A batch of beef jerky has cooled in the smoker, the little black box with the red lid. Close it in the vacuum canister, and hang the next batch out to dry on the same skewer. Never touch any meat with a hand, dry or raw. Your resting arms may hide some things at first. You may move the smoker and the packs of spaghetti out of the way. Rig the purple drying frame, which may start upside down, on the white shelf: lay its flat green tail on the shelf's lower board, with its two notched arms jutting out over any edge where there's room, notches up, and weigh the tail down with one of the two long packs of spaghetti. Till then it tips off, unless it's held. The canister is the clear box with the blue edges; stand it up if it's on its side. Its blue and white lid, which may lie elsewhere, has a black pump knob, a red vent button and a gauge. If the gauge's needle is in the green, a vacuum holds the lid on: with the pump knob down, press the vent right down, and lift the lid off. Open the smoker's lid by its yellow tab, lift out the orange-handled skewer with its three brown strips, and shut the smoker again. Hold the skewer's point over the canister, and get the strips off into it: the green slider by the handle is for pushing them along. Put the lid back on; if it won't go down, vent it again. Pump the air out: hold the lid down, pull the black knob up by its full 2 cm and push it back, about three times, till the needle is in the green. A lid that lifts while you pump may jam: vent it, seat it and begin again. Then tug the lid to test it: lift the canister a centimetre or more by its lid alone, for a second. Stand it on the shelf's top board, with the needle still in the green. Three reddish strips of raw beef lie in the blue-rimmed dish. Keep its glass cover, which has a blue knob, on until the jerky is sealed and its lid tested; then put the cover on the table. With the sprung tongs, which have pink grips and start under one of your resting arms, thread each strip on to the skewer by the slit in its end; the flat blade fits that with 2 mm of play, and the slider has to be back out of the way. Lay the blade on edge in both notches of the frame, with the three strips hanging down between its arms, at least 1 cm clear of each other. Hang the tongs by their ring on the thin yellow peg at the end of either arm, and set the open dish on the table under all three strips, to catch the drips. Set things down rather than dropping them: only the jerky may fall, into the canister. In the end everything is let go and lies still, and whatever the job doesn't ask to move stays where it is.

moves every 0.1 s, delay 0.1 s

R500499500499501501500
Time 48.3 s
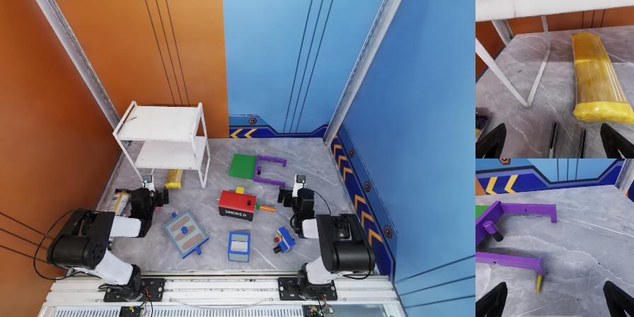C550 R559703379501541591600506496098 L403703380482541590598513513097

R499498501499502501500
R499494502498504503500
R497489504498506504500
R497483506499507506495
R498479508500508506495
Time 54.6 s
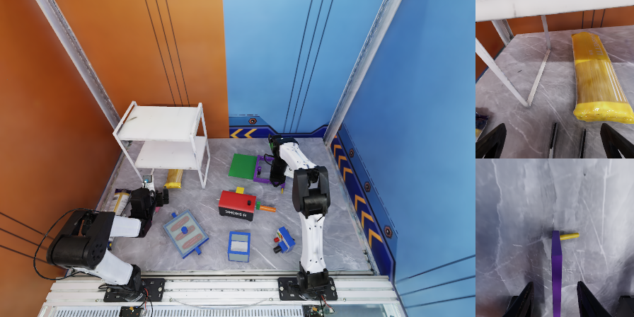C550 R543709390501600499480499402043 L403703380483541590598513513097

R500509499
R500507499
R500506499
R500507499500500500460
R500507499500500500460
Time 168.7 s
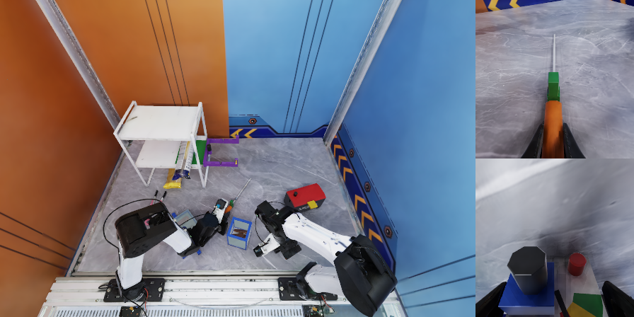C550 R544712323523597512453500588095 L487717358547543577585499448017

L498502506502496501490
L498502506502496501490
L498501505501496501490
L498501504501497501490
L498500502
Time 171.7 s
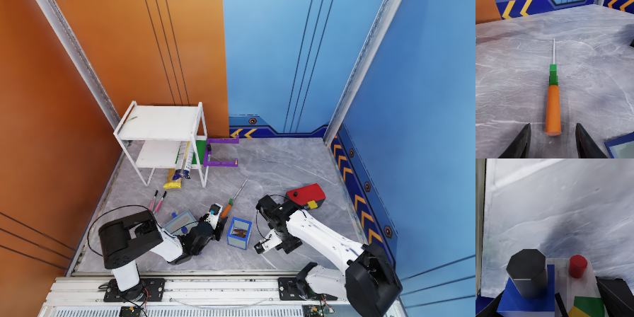C550 R544703323523597512453500588076 L482711351545540580587501451045

hold
hold
hold
hold
R495494503500501503490 L497498492
R490488505499502506490 L493495485
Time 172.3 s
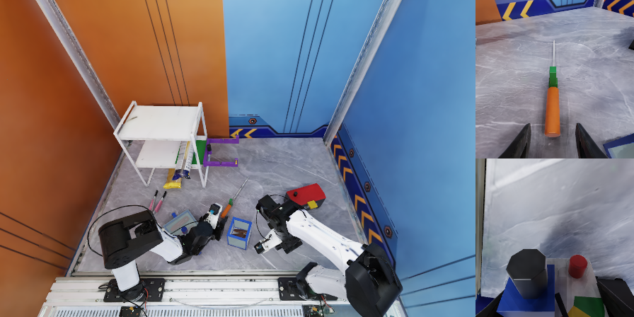C550 R544703323522597512453500588076 L482711351545539580587500451045

R481479509499504512490 L488488481500501500500
R476474510497506516490 L487483481501502500500
R480481505496504513490 L488489488
R478482504495505514490 L491496495500501503500
R474482503493505517490 L494501500499502504500
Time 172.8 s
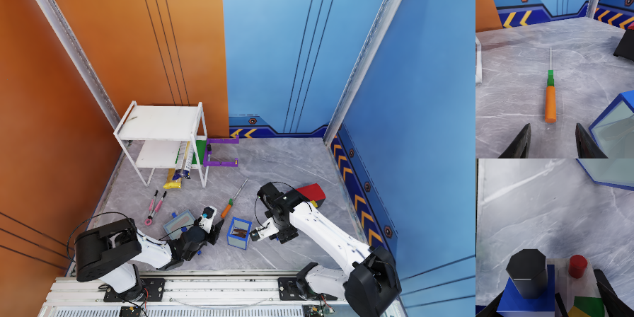C550 R537693329508599514458491590076 L479704345549535580586497448045

R477484503494506515490 L495503500499502505500
R472481506495507519490 L497500500499504504506
R469480505495507522490 L497498501500505503506
R465477507494509525490 L497497502500506503505
R461476508495509528490 L497496501500507503500
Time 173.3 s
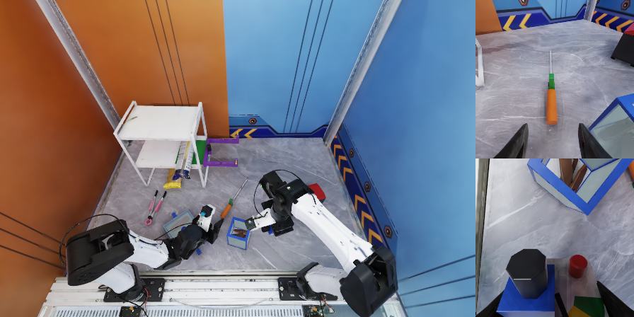C550 R530684331490599510468487594076 L478701345551535579585496447051

R460479507495509529490 L499494500500508503500
R460481506495509530490 L499494499500509503500
R459482508496509532490 L499494499501510503506
R458481510498509533490 L498494499501511503506
R459482509499509534490 L498493498501512503508
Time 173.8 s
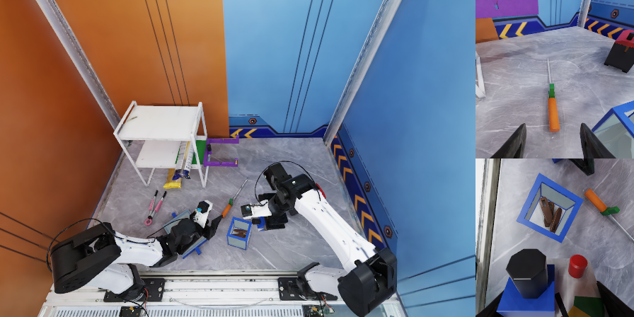C550 R520678333464593507484487598076 L477696347557531576581495442056

R461485506499509535490 L499490496501513502505
R463489503498508535490 L499487495501515501508
R463490504499508535490 L498487493502516501505
R463490504500508536490 L497484491502519500511
R465490504501508537490 L497483487503522500508
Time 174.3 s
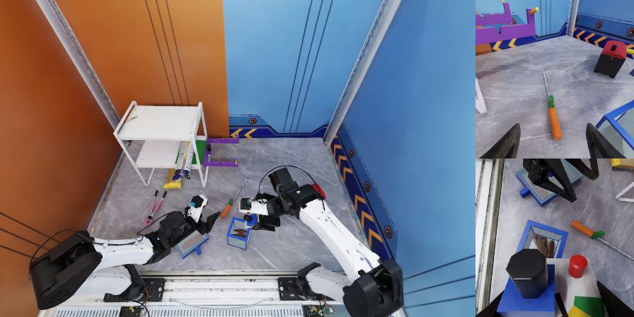C550 R511678333439579510502488599076 L474688348566526570574494433068

R467489504502507536490 L498481483503526499514
R469488504504506535490 L499481479504529498510
R471486504505505533490 L501485475503531498515
R473484503506503531490 L503486472504532497510
R475481503507502528490 L507488471505533495509
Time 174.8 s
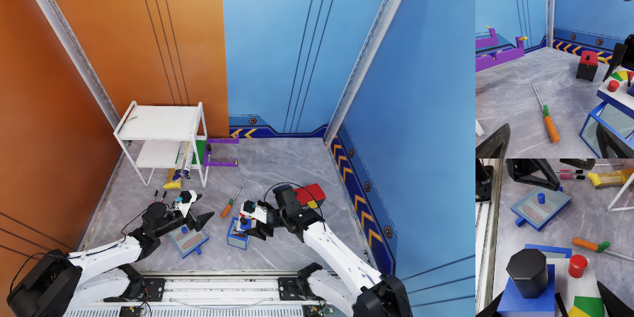C550 R506685331422559518520496598076 L470678346582518554556494417091

R477480502508500526490 L508488471506534494500
R479480501508499523490 L511491473507533493500
R482480499509499522490 L512493475508532492500
R484481498508498519490 L513494479509529492500
R486483497508498517490 L512493485510525492500
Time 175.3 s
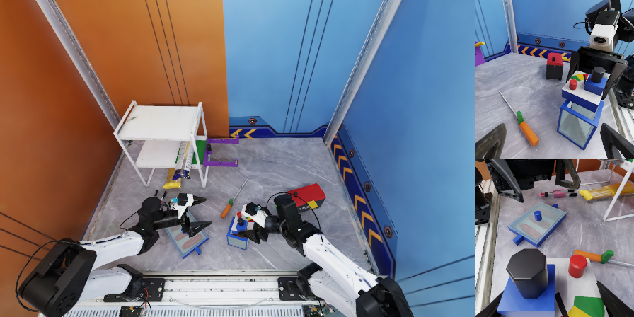C550 R502687331414544525528500596076 L472679339596511524525492404097

R488484497507497515490 L511491489510520492500
R489485496507497513490 L509490493509517493500
R490486496506497513490 L508491496508514494500
R491486496506496511490 L506492497506510495500
R491487496506497511490 L504494499505507497500
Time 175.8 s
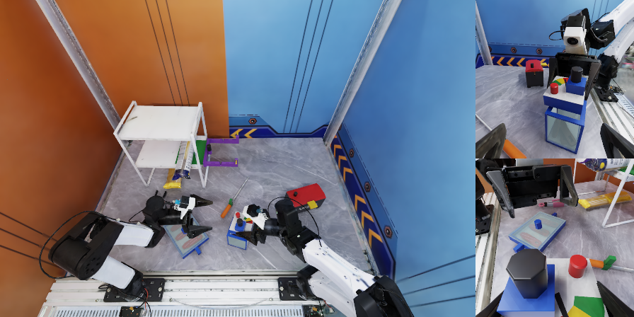C550 R500687331411536527530502595076 L475679336600502505505497400097

R491489495506497510490 L502495499503504498500
R491489495507497510490 L502497500502503499500
R493489496507497509490 L502499501
R494487498507497508490 L502501502
R494486499507497508490 L501502502
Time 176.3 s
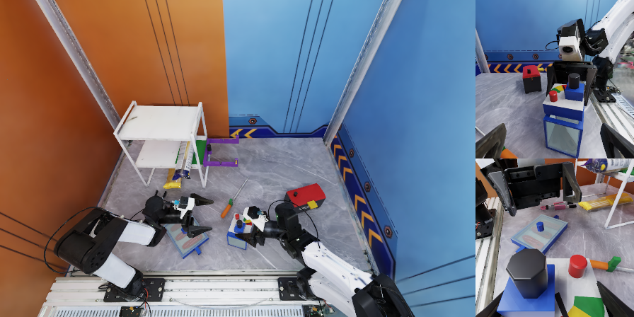C550 R500688330410533527530504595076 L476677335600499501501501400097

R494486499507497507490 L501502501
R494486499508497507490 L500501501
R494487498507497507490
R495487499507497506490
R495487500506497505490
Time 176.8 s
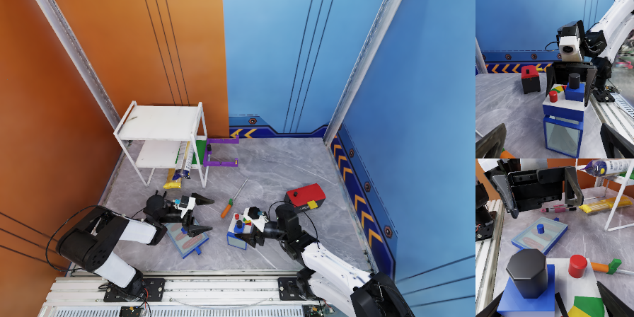C550 R499687329409530527530504595076 L476677335600500500500501400097

R497487501506498504490
R497489502505499503490
R498491502504500502490
R499494502503500501490
R500497502
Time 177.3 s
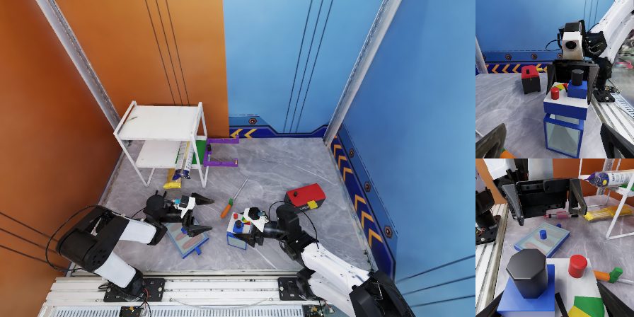C550 R498685329407526526527501596076 L476677336600500500500501400097

R501498502
R501498501
R501499501
hold
hold
